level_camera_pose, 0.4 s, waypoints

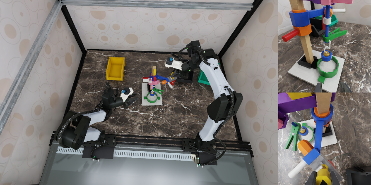R 199 740 510, -52 84 15, 23 -3 97, 18. L -25 835 411, 89 23 39, 41 0 -91, 26. Camera 978, 0 89 47, 100 0 0
R550685378448584515523497597018 L494709353589523539541500409026

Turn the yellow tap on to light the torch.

R550688380452584525547500588000
